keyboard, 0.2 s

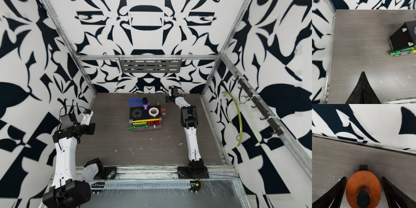R 153 860 783, -14 72 67, 98 -1 21, 77. L -403 682 366, 6 78 62, 100 0 -9, 0. Camera 891, 1 77 63, 100 -1 0

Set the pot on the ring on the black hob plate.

R> d2 x4
